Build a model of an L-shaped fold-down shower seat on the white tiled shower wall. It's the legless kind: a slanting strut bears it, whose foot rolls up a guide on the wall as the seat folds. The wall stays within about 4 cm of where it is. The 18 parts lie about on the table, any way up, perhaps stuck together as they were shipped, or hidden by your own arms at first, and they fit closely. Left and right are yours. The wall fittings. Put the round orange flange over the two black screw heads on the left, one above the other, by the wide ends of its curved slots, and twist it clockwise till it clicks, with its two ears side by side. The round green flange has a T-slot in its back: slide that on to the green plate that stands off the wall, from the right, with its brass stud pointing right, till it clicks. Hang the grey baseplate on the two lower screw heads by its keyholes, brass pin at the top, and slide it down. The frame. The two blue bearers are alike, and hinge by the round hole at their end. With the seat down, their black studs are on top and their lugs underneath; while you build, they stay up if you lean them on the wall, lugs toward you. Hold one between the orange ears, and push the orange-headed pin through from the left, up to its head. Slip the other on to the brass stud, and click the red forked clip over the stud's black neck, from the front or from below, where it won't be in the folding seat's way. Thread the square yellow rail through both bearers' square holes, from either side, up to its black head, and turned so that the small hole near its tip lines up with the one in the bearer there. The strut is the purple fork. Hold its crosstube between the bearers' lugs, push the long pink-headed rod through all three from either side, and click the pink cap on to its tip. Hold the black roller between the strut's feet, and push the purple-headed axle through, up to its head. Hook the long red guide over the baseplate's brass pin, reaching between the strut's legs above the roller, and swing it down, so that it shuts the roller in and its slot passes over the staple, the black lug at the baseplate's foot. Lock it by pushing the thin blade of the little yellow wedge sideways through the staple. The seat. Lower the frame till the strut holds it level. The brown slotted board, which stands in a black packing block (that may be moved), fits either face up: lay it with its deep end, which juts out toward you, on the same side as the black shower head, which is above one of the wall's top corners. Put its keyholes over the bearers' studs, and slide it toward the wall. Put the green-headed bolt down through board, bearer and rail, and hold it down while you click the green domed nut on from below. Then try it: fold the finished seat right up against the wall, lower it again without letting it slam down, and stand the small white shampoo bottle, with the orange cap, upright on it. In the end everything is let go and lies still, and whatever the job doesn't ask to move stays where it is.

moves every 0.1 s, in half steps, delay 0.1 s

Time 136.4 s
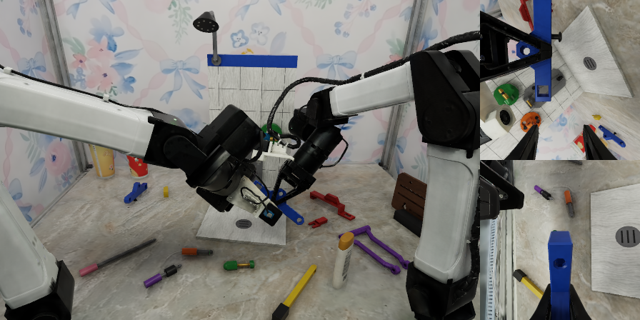C523 R518586390439575476508537593014 L497576386524561575441571461045

R482482504513498506490 L438576472458494498500
R467464507528496509490 L436578468454492497500
R466462504527496511490 L447566471461494498500
R459448503536498513490 L445566470457492497500
R455448508539500512490 L443570466454490494500
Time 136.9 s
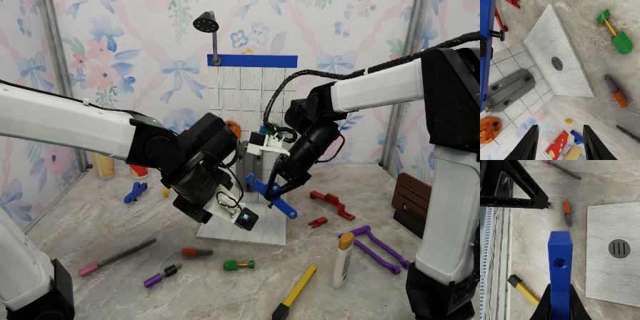C523 R514580391436575484505525597014 L487585384522575563446563444045

R451454523542508505490 L435576467447484494500
R453466534541518497490 L436578462445484492500
R462482552535532487490 L446572462445484490500
R467486565534540483490 L450568463444484487500
R473480576534548483490 L458558467444484484500
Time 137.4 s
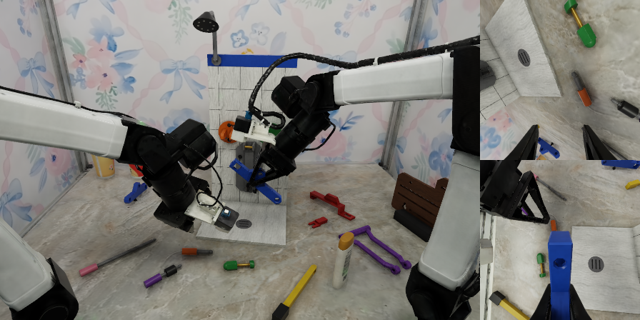C523 R506574394439579506512502599014 L475594382518588544460548422045

R475476580534552486490 L462556470445482482500
R480480581533554488490 L470554474445484480500
R482486578530556488490 L474550477446484478500
R485484577529556492490 L478540483448482472500
R483478576529558495490 L483530489452482467500
